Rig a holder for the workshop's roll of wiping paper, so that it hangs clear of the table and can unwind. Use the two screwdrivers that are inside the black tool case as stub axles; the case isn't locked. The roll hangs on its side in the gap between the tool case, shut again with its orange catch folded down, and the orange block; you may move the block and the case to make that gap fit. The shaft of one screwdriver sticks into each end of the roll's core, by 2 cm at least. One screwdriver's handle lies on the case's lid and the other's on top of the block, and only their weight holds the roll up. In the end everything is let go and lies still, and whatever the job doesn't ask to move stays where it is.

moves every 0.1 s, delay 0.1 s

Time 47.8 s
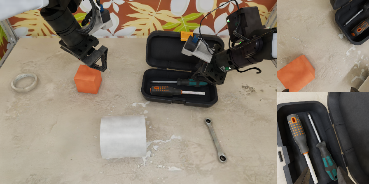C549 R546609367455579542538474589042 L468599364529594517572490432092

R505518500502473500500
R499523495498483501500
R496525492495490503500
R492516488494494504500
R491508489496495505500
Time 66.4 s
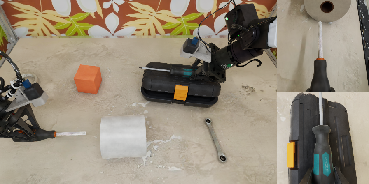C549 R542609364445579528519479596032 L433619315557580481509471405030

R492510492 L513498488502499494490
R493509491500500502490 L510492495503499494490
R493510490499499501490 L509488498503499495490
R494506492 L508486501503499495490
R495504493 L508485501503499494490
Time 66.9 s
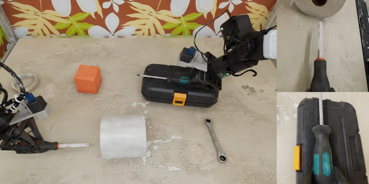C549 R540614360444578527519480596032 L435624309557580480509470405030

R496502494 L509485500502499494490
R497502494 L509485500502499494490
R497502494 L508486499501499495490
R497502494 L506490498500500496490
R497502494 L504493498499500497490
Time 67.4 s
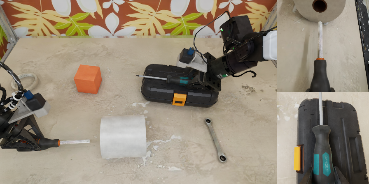C549 R539614360444578528519479596032 L437622310559579483509472404030

R497502495 L502496499
R498502496 L500498500
R499502497
R500502497 L499500502
R500502498 L499501502
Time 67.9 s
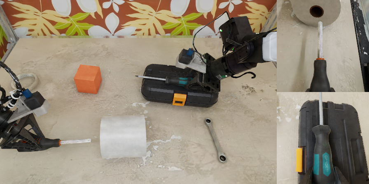C549 R539614359444578528519480596032 L438620309561577482508471405030

R500502497
R500502498
R500502498
R500502498
R500502498
R500502498
R500502498
R500502498
R500502498
R500501498
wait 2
R500491491497498501490 L500502506500502500490
R500481483494496501490 L500504513501504499490
R505480464492491503490 L502504512500503499490
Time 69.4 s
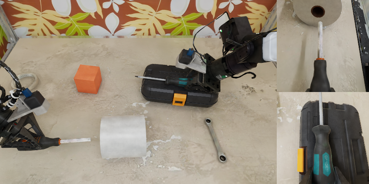C549 R538614358443578525519482597032 L437620310561577483508472404030

R511479452493486504490 L506504507
R518479445496484506490 L509502501
R524484439496484507490 L509501500
R526491445497486506490 L511501500
R524496452498487505490 L513501500499498498490
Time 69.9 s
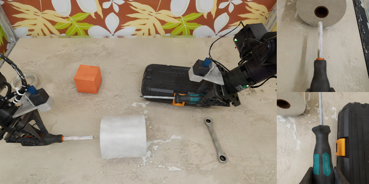C549 R542610339437578507506496600032 L438621313560578481505473404030

R519502464499489504490 L515500499499499498490
R516506473500491504490 L516500497
R513506483501495503490 L512499497
R511504491501498502490 L508498498
R508500498 L505497499
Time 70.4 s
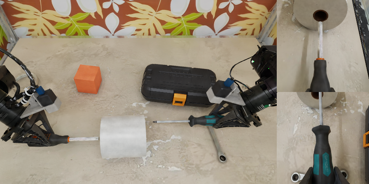C549 R550613322434575493494504600032 L442622313560578479504471404030

R505497502503499501490 L504498499
R504497503503500501490 L504498499
R503497503 L504498499
R504497503 L504498499
R504496504 L503499499
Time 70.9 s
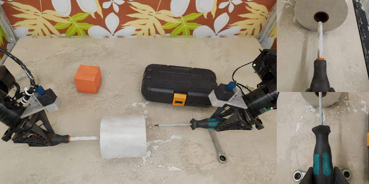C549 R551614321433574492493504600032 L443622313561577480505472404030

R503496504
R501496503
R500497502
R500497502
R501498502
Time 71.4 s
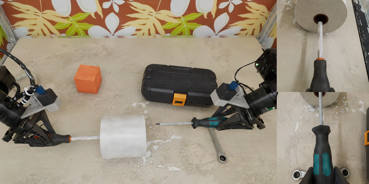C549 R552613321433574494494502600032 L444622312561577481506472404030

R501499502
R500499502
R500499502
hold
hold
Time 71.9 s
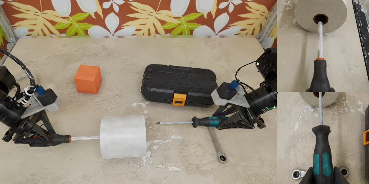C549 R552613322433574495494502600032 L444622312561577481506472404030

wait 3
R502508499500502496490 L501500500
R505515499501504493490 L502500501
R506520497501505492490 L503500501
R507523495501505490490 L504500501
R506523495500504491490 L504500501
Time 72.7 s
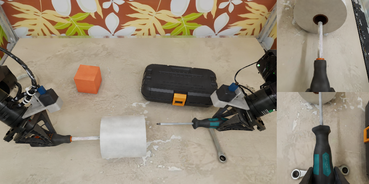C549 R553615321435576497497501600032 L444622312561577480505471404030

R505522495501504491490 L504499501
R501516497501503493490 L505499502
R498510498501502495490 L506499502
R496506501501501496490 L507499502
R496506501500502497490 L507499502
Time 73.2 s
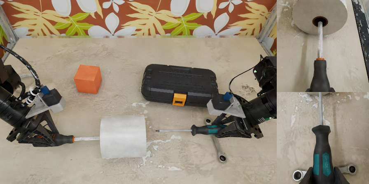C549 R553619319439579499500502600032 L446622312561577480505471404030

R494507500500502497490 L507499502
R493507500500502497490 L507499502
R491507500500501497490 L507499502
R491506501501501497490 L507499502
R491506501501502497490 L505499502
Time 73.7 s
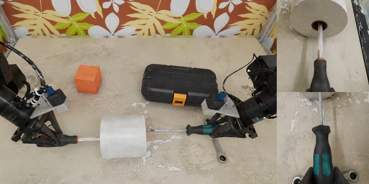C549 R549619319438579498500502600032 L449622312560577479505471404030

R492507501501502496490 L503499502
R491507500501501496490 L501499502
R491507499501500497490 L501499502
R495507500501500497490
R498506500502501497490
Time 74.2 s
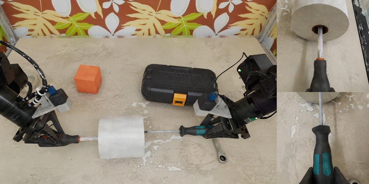C549 R545619318439579498500503600032 L450622312561577480505471404030

R501506501502501497490
R501506501502501497490
R501506501502500497490
R501506501502500497490
R501505501
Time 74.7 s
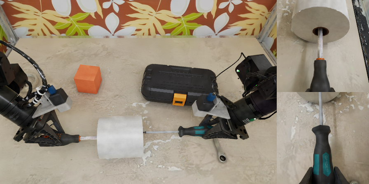C549 R544620318439580498500502600032 L450622313561577481506471404030

R502503502
R501502502
hold
hold
hold
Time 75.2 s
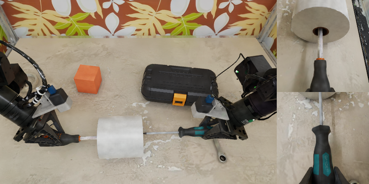C549 R544621319441581500500501600032 L450622313561577481506471404030

hold
R498500499499501500490
R495500499 L500500500
R494500499499502500490 L501500501
R493499500
R490499501500503500490 L503500501
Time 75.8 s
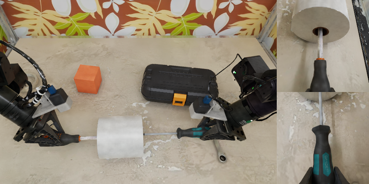C549 R543621318441581499501502600032 L450622313561577481505471404030

R486499503501503500490 L505500502
R483499503 L506500502
R482499504 L507500502
R482499505 L507500502
R482499505 L507500502
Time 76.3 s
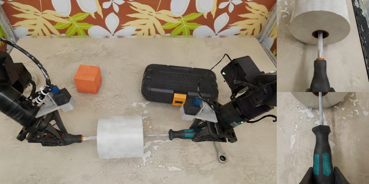C549 R537621317441581499501502600032 L452622313561577480505472404030

R482500504500502501490 L506500500
R481500502500501500490 L506500499499499500490
R487497502499500500490 L504496498
R493495501 L503493498498500500490
R498491505 L501489498
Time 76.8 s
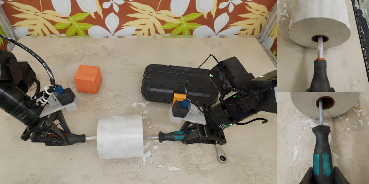C549 R530620315441581498500503600032 L454621313560577480505472404030

R499488505 L501486498499501500490
R497479512501503499490 L498478509503503500490
R495471518502505500490 L496471519508505500490
R493469525504506500490 L494471530512507500490
R491470527505506501490 L492474533514508499490
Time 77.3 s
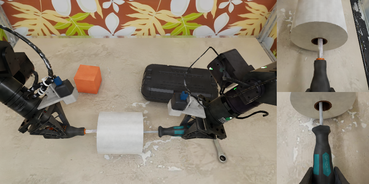C549 R530616318442582499503503600032 L454615317560578483503477403030

R491476528505507501490 L492480534514509499490
R490481529504507500490 L490486535513509499490
R490486529504507500490 L490491537513509499490
R489489531503507500490 L490492539513509499490
R490490532504506500490 L491492540512508499490
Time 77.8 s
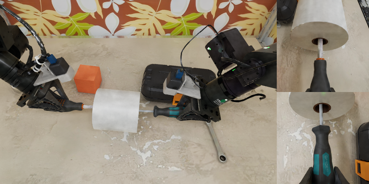C549 R527608327442581508511498599032 L451607332560580493493497400030

R489489535504505501490 L492493542511507499490
R490489538505504501490 L493494542509505498490
R492490540505502502490 L495496541507503498490
R497493543504501502490 L498498540503502498490
R500494546504500502490 L501499540
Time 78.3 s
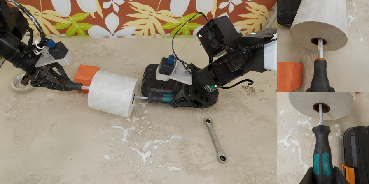C549 R523606336443582511515497599032 L449605348559581500486510401030

R503497548503500502490 L504501541
R504499547503499502490 L506503539
R504502545502498502490 L507506537498500498490
R505504545502498502490 L509508536497499498490
R506508544501499502490 L509512536497499498490
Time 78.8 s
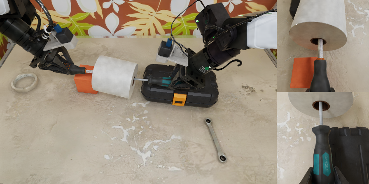C549 R525607354444582514517495598032 L449605365559581502485513402030

R507510544 L509516536497500498490
R505507530 L507513524497500498490
R502503518 L505509511496499498490
R500498507 L503504500496499498490
R498496507501499503490 L502500500497499498490
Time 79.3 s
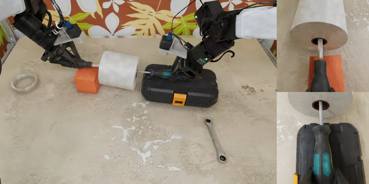C549 R527611364445582514518495598032 L451610376559581501485512402030

R498496507501499503490 L502500502
R498496508501499503490 L502500502
R499497507 L502502502
R500500504 L502504501
L502503501
